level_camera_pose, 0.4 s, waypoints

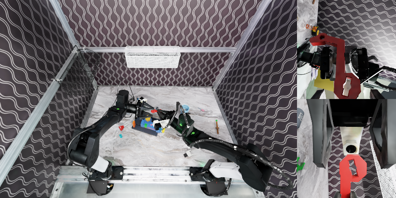R 61 638 401, -71 11 70, 14 -95 28, 9. L 13 620 388, 98 10 -15, 14 -95 29, 51. Camera 890, 0 79 62, 100 0 0
R515659350429511570514405528009 L503655347598510485514405529051

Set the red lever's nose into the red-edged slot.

R515659350429511570514405529000 L505656350599512490514405528050
